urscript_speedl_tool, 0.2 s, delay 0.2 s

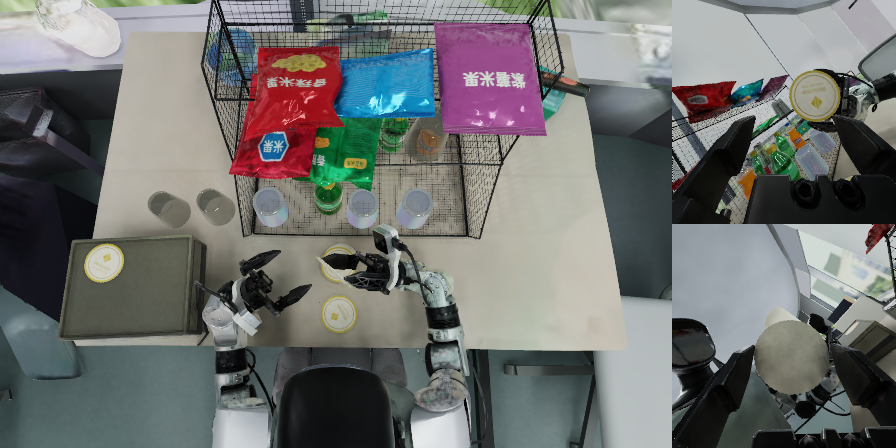R -2 644 93, -84 -54 -3, -48 73 48, 78. L -83 649 90, 82 -43 37, 57 58 -58, 81. Camera 843, -1 96 26, 100 1 0

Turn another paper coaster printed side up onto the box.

speedl(in_tool([0.002, -0.016, 0.010, 0.15, 0.12, 0.13]), a=5) # right
rq_move(52) # right
speedl(in_tool([0.003, 0.022, 0.029, -0.10, 0.16, 0.07]), a=5) # left
rq_move(0) # left
